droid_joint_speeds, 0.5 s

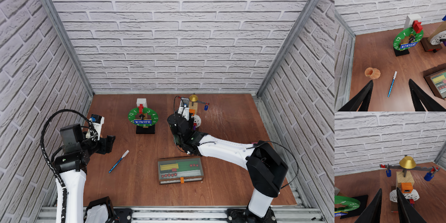R joints 51 104 72 10 53 22, 415 -18 238, 97 -9 -24, -11 -99 -6, 30. L joints 18 49 50 -43 23 18, 272 319 239, 76 -17 -63, -21 -98 2, 73. Camera -108 50 896, 62 0 -79, 0 -100 0

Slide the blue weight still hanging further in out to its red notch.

[-0.02, 0.55, 1.01, -1.00, 0.15, 0.52, 0.68, 0.00, 0.00, 0.00, 0.00, 0.00, 0.00, 0.23]
